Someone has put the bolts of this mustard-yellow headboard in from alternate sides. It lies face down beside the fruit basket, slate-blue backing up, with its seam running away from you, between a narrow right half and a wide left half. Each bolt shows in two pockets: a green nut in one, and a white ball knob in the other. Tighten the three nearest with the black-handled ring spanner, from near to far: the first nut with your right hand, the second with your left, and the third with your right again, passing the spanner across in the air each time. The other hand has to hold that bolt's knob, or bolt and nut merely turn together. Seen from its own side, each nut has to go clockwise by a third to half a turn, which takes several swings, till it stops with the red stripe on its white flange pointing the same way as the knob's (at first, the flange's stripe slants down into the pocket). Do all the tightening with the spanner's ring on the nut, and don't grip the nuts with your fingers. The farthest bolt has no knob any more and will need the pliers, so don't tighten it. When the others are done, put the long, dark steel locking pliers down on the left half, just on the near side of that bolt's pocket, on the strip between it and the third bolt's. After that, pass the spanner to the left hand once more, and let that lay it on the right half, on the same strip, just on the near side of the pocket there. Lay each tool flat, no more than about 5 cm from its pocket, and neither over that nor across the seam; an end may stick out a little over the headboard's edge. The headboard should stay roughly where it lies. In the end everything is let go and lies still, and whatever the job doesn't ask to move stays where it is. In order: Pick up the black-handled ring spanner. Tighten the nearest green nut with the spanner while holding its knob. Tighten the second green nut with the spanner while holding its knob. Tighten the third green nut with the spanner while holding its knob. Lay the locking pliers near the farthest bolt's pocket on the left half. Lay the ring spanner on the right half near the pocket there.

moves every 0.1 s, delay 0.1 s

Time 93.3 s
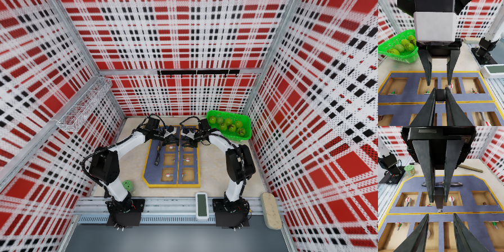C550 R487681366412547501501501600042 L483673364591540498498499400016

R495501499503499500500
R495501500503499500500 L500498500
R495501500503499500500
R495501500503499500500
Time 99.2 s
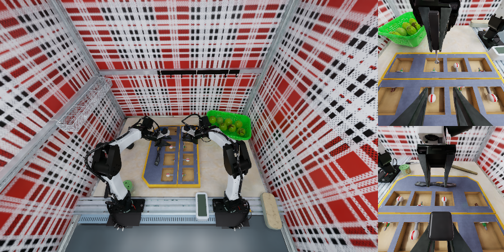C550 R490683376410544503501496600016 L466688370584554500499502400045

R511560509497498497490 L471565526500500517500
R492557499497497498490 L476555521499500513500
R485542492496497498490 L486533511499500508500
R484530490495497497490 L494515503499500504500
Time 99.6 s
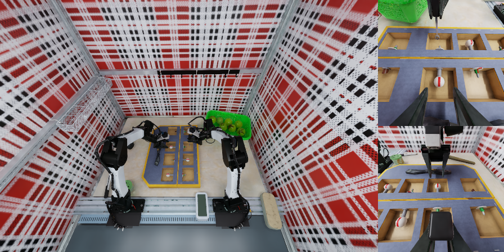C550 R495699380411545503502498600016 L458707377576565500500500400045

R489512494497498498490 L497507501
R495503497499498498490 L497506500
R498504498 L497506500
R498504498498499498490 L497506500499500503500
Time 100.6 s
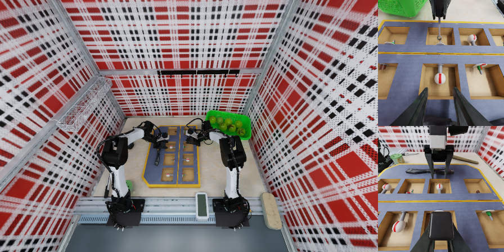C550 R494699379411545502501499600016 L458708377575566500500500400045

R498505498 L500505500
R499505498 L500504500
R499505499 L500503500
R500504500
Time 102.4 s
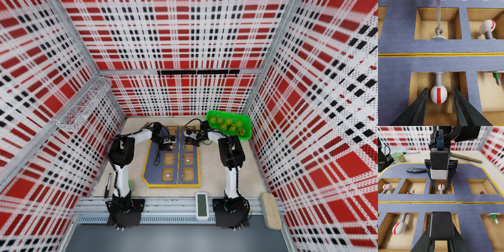C550 R491701378411546500499499600016 L465717377561579498497499400045

R496499502 L498498503
R499498502 L499498503
R501498502 L499498503
R501498502 L499498503
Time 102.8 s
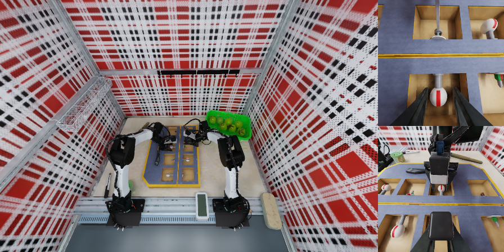C550 R490701378412547500499499600016 L465717377560580498497500400045

R501498502 L499498503
R501498502 L499498503
R501498502 L499498502
R501498501 L499498502
L499498501
L499498500
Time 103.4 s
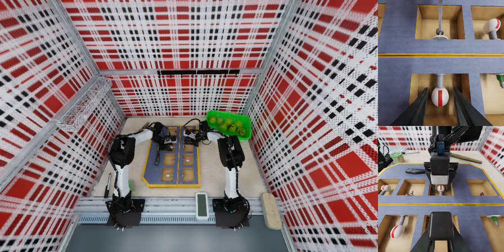C550 R490700379412547500500499600016 L465717377560580499499500400045

L499498500
L499498499
L499498499
L499498499
L499498500
L499497500
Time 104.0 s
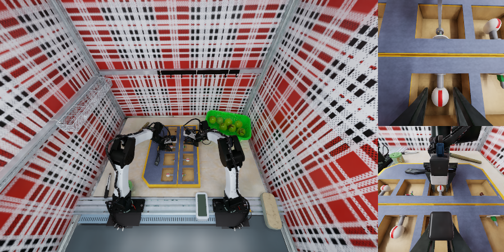C550 R490701379412547501500499600016 L465718377560580499499500400045

L500498500
hold
R500498500
R500498500
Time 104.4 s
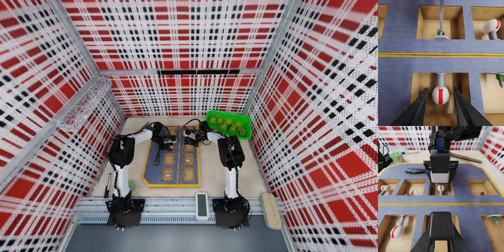C550 R490701379412547500500499600016 L465717378560580500499500400045

R500498500
R495490505515501501490 L500500499499500500460
R490482510529502501490 L500500499499500500460
R490480507538502502490 L500500499499500500473
R490480504542501503490 L500500499499500500473
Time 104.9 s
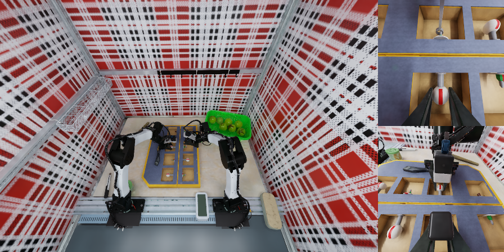C550 R490700378412547507501488599016 L465717378560580500499500400028

R492482503544501503490 L500500499500500500473
R494481503544501503490
R494480503544501504490
R494479503545501504490
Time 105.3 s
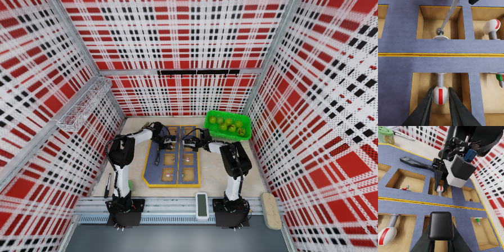C550 R490701373412543521501459591016 L465717378560580500499500400028

R493486498542499504490
R492493493539497504490
R499501489529493506490
R505508487520489507490
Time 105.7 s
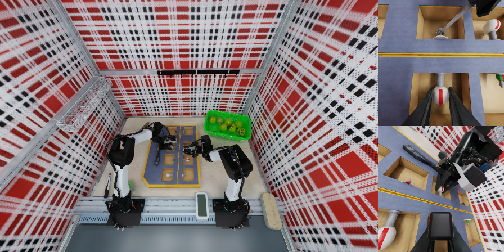C550 R490703368412535531500434575016 L465717378560580500499500400028

R503504494511491505490
R500501497503494503490
R496499499501497501490
R496500500
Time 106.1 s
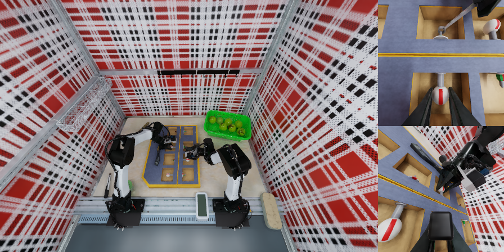C550 R492704366409529530499427568016 L465717378560580500499501400028

R496500501
R496500500
R496500500
R496500500
R496500500
R496500501
R497501500
R497501500
R498501500
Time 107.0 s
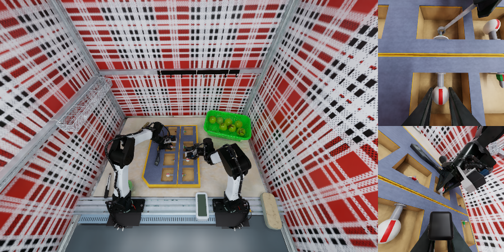C550 R491704366409529530499427568016 L465717378560580500499501400028

hold
hold
hold
hold
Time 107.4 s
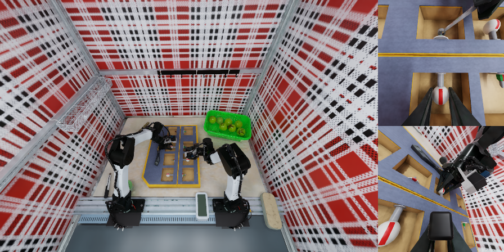C550 R491704366409529529498426567016 L465717378560580500499501400028

R497500498500499501490
R494499495499498501490
R493500498500501500490
R492500501500503499490
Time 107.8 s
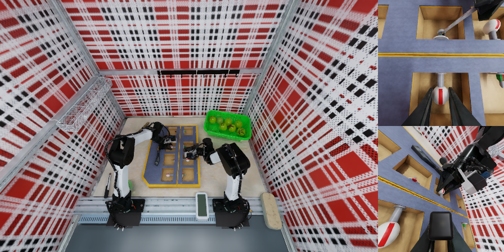C550 R490704366408528529498426567016 L465717378560580500499501400028

R491501502500505498490
R490501503500506498490
R489501501500505498490
R488500500500505498490
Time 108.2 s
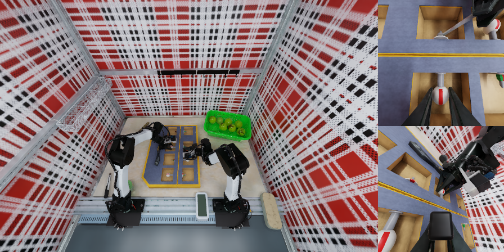C550 R488705366410530532498425566016 L465717378560580500499501400028

R493500499499503499490
R497500499498501500490
hold
hold
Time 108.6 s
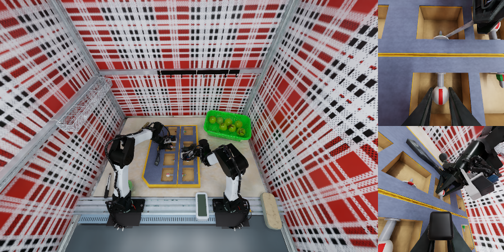C550 R486705366411531534499424565016 L465717378560580500499501400028

hold
hold
hold
hold
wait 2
